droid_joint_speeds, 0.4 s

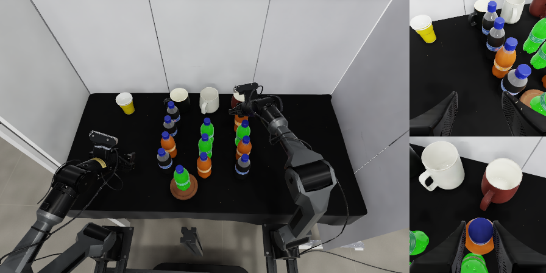R joints 15 102 -82 -3 37 3, 464 -183 169, 62 16 -77, 25 -97 0, 29. L joints -22 45 -44 3 46 -4, 236 229 224, 68 -22 -70, -31 -95 0, 51. Camera -126 -47 912, 52 2 -85, 0 -100 -2

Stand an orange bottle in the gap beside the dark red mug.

[-0.03, -0.01, 0.12, -0.01, -0.13, 0.01, 0.88, 0.00, 0.00, 0.00, 0.00, 0.00, 0.00, 0.47]
